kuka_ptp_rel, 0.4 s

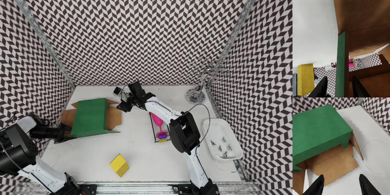R joints 36 127 109 -22 -28 -23, 438 113 153, 26 77 -58, 95 -32 0, 59. L joints 38 105 68 -73 45 -45, 270 371 81, 23 -71 -67, 97 12 21, 40. Camera -42 -53 797, 64 0 -77, 0 -100 -1

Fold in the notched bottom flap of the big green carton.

R: GRIP(59.9)
L: PTP_REL {A1 -0.37, A2 -3.49, A3 -4.93, A4 4.47, A5 1.44, A6 -2.27}
L: GRIP(40.4)
